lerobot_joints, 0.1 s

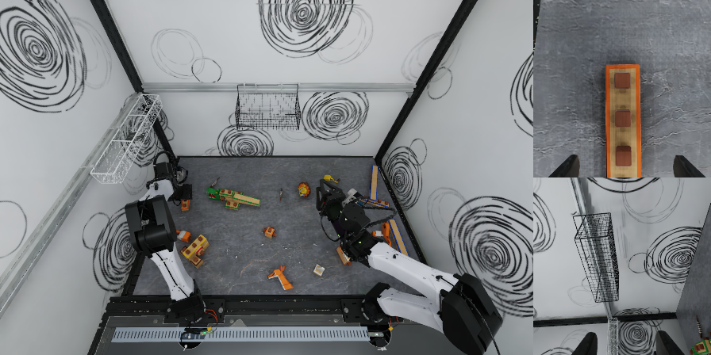R joints 34 64 31 33 20 95, 342 -135 270, 96 26 0, -2 7 -100, 42. L joints 19 114 81 -30 5 11, 453 439 57, 46 5 -89, 10 -100 -1, 65. Camera -126 65 886, 64 -1 -77, 0 -100 1
{"right_j1.pos": 34.4, "right_j2.pos": 64.3, "right_j3.pos": 31.5, "right_j4.pos": 32.7, "right_j5.pos": 19.7, "right_j6.pos": 94.6, "right_grip.pos": 46, "left_j1.pos": 18.6, "left_j2.pos": 114.0, "left_j3.pos": 80.5, "left_j4.pos": -29.7, "left_j5.pos": 5.2, "left_j6.pos": 11.4, "left_grip.pos": 71}

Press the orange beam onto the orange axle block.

{"right_j1.pos": 34.4, "right_j2.pos": 64.3, "right_j3.pos": 31.5, "right_j4.pos": 32.7, "right_j5.pos": 19.7, "right_j6.pos": 94.6, "right_grip.pos": 47, "left_j1.pos": 18.8, "left_j2.pos": 114.0, "left_j3.pos": 82.1, "left_j4.pos": -29.2, "left_j5.pos": 5.6, "left_j6.pos": 10.7, "left_grip.pos": 71}
